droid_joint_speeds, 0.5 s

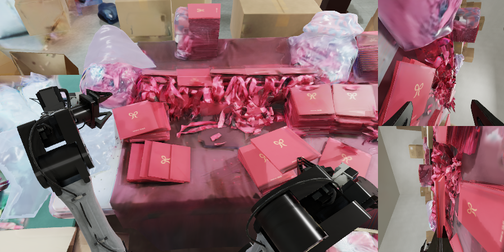R joints -64 86 24 32 -67 59, 265 -336 137, 98 9 -19, -19 -7 -98, 2. L joints 28 127 88 -5 63 -52, 529 247 137, 71 -64 -31, 25 -19 95, 74. Camera -114 1 749, 65 -3 -76, -5 -100 0

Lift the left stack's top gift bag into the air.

[0.04, 0.10, 0.20, -0.01, 0.47, 0.27, 1.00, 0.11, 0.29, 0.13, 0.09, 0.20, 0.26, 0.19]
